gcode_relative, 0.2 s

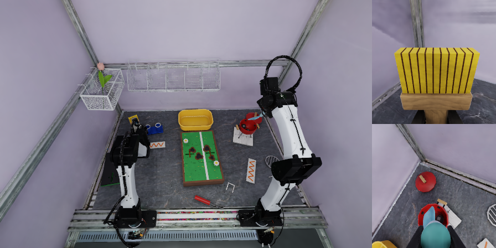R 436 -374 326, 53 -50 -69, -83 -48 -29, 23. L 527 388 99, 87 50 -4, 50 -87 -2, 22. Camera -118 54 877, 64 0 -77, -1 -100 -1

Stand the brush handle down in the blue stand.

T1 G91 G1 X0.0 Y0.0 Z0.0 A0.0 B0.0 C0.0 S0.0
T2 G91 G1 X-0.1 Y0.0 Z-3.7 A0.0 B0.0 C0.0 S0.0
